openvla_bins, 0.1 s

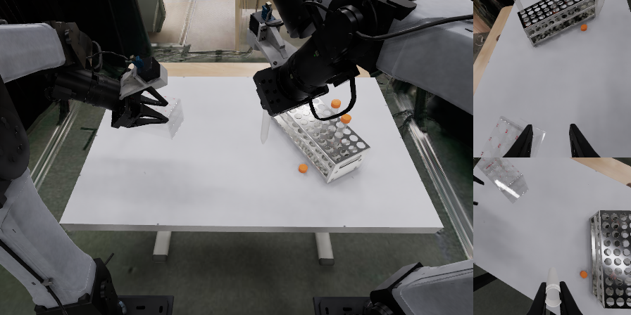R 57 -97 489, -29 13 95, 87 -38 31, 15. L -156 -97 588, 74 19 65, 11 91 -39, 39. Camera 567, 1 -59 -81

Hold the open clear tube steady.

120 128 128 129 125 125 25 130 129 126 129 134 121 107
